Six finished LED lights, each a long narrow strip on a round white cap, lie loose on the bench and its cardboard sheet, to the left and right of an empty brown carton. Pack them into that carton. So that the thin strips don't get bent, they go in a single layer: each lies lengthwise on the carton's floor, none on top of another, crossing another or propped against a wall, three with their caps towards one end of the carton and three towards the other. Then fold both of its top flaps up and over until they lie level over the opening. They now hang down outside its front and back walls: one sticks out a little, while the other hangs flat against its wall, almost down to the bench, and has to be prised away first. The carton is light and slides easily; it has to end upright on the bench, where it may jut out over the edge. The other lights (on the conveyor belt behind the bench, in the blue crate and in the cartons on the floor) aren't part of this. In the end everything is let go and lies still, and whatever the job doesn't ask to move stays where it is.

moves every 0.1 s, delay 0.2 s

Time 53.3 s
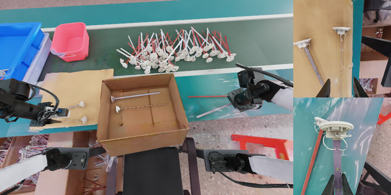C568 R615638297534593513533501406010 L391632276516599500506499400035

L495508499
L495508499
L495507499
L496504498
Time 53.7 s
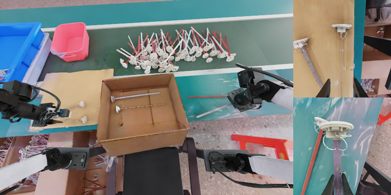C568 R615638297534593513533501406010 L391636277516599501505500400035

L496502498
L497500499
L497500499
L497500499
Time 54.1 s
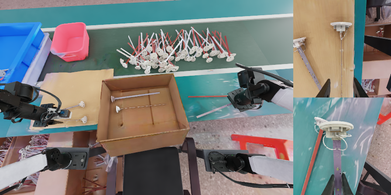C568 R615638297534593513533501406010 L390637276516599500505499400035

L497500500
L498500500
hold
hold
hold
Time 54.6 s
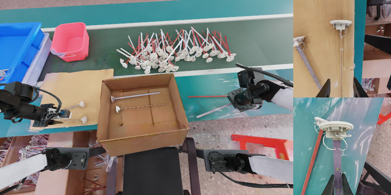C568 R615638297534593513533501406010 L389637276515599500505499400035

hold
hold
R492494499500495500490 L500512501
R483489498500489501490 L500526501
R471483498500482501490 L502530498
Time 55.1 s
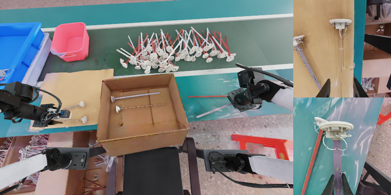C568 R614638297534593513534501406010 L389638276514599501504500400035

R464481498500477502490 L504529495497500499500
R473487500500482502490 L504517496
R472488500500481502490 L503511497
R467488498499479502490 L503509499
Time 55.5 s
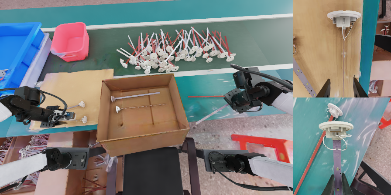C568 R605633296531593519549501413010 L389646277513599503504502400035

R472490498499482502490 L503508499
R470488499500482502490 L503505497
R467487498499479502490 L502503498
R472490499499482502490 L502503499
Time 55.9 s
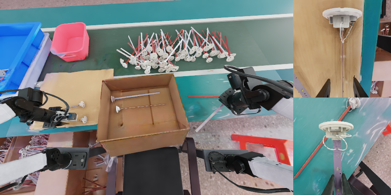C568 R596629295527593524564501424010 L389649277513599502504502400035

R470488499500482502490 L502502499
R466488497499479501490 L502502499
R471490498499482502490 L502502499
R470489499499481502490
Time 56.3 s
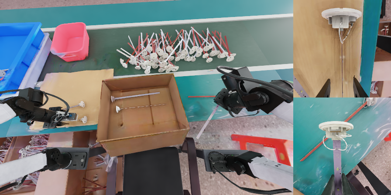C568 R586625294522594527578500437010 L389649276514599502504501400035

R466488498499479502490
R470490498499482502490
R468491498498481501490
R465491497497479500490
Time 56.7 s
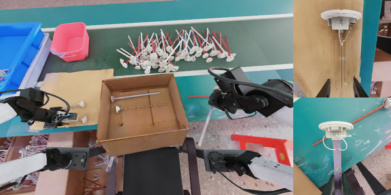C568 R577622293516594531588501452010 L390649276514599501505500400035

R470494498497482501490
R468497498496481500490 L500500500500500500487
R465497497496479500490 L500500500500500500487
R469498498497481500490 L500500500500500500493
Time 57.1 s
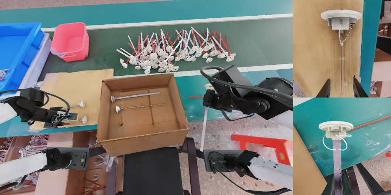C568 R566617293508594534596502471010 L390649276514599501505500400032

R468498497496480500490 L500500500500500500477
R464498497496478499490 L500500500500500500477
R468500497496481499490 L500500500500500500495
R467501497496480499490
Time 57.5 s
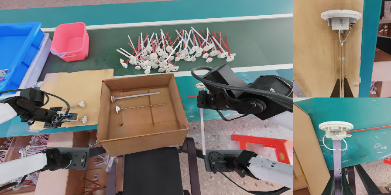C568 R556614292501594534599502490010 L390649276514599501505500400003

R463500497496478499490
R468502498496481499490
R466503496496480499490 L501491500
R463503496496478499490 L503482500
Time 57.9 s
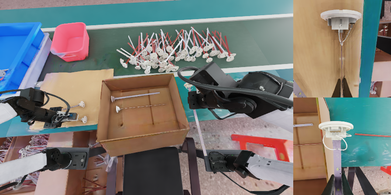C568 R545611291495594533600502509010 L390649276514599501505500400002

R467503497496481499490 L501481504
R470505496495481499490 L503469513505500501498
R471506497496481499490 L508460515506499502498
R466505497496480499490 L512453516506499502498
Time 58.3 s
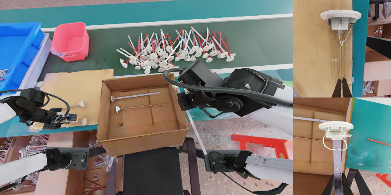C568 R535610291490595530596502527010 L391647274515599496504496400002

R460507496496477498490 L507465515507498502498
R456508496496475498490 L501479513506498501498
R466509496496479498490 L498488509504498501498
R466510495496478498490 L498489509504499500498
